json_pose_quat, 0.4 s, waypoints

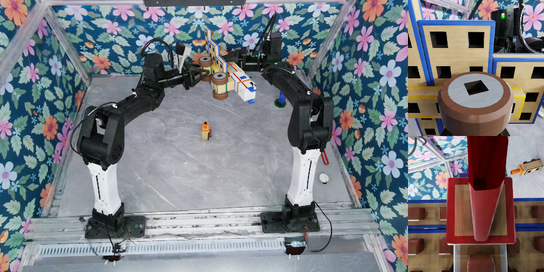R 518 -82 289, 19 97 -14, -27 -9 -96, 32. L 479 -13 291, 31 -95 -1, -91 -31 26, 32. Camera -148 10 877, 51 -2 -86, -3 -100 1
{"right": {"position": [0.518, -0.082, 0.289], "rotation": [0.655, -0.736, 0.166, 0.019], "gripper": 0.032}, "left": {"position": [0.479, -0.013, 0.291], "rotation": [0.485, 0.626, -0.335, 0.511], "gripper": 0.032}}

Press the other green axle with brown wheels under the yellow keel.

{"right": {"position": [0.509, -0.079, 0.295], "rotation": [0.659, -0.735, 0.157, 0.029], "gripper": 0.000}, "left": {"position": [0.477, -0.014, 0.290], "gripper": 0.053}}
